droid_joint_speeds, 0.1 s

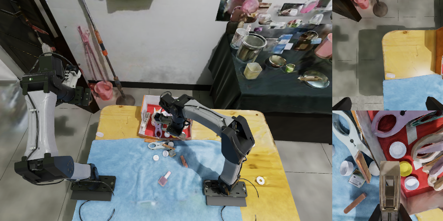R joints 45 103 84 -69 1 -22, 237 -69 112, 1 1 -100, 92 -39 0, 19. L joints 12 77 99 -85 7 12, 275 351 312, 45 -2 -89, -2 -100 1, 92. Camera -174 -13 923, 55 0 -83, 3 -100 3

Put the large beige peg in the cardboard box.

[-0.21, 0.12, 0.08, 0.04, -0.01, -0.82, 0.94, 0.00, 0.00, 0.00, 0.00, 0.00, 0.00, 0.00]
